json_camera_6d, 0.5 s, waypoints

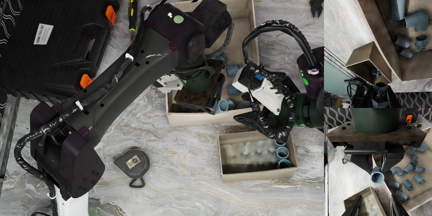R 158 1 698, -65 -2 76, 42 -84 33, 44. L 104 -7 751, 41 51 76, 42 -84 33, 23. Camera 868, -15 -36 -92
{"right": {"position": [0.158, 0.001, 0.698], "rotation": [-0.634, -0.539, -0.554, 0.423, -0.842, 0.335], "gripper": 0.044}, "left": {"position": [0.104, -0.007, 0.751], "rotation": [-0.807, -0.181, 0.561, 0.422, -0.843, 0.334], "gripper": 0.023}}

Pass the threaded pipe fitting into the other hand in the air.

{"right": {"position": [0.130, -0.001, 0.734], "rotation": [-0.600, -0.533, -0.597, 0.410, -0.845, 0.343], "gripper": 0.044}, "left": {"position": [0.104, -0.007, 0.751], "rotation": [-0.807, -0.181, 0.561, 0.422, -0.843, 0.334], "gripper": 0.012}}
